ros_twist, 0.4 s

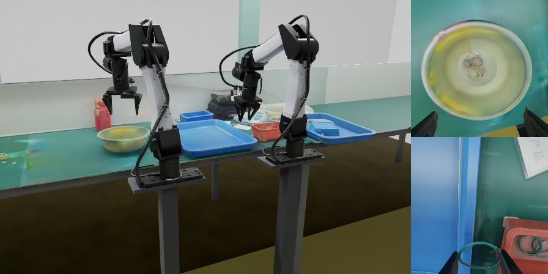R 291 -191 88, 18 3 -98, 10 -99 -2, 42. L 360 293 146, 8 -4 -100, -39 -92 1, 91. Camera -957 515 455, 88 -37 -30, -39 -92 0

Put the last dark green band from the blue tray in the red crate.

right_twist: {linear: {x: -0.031, y: -0.206, z: -0.024}, angular: {x: -0.03, y: 0.27, z: -0.03}}
right_gripper: {position: 0.038}
left_twist: {linear: {x: -0.001, y: -0.001, z: 0.000}, angular: {x: 0.00, y: 0.00, z: 0.00}}
left_gripper: {position: 0.092}
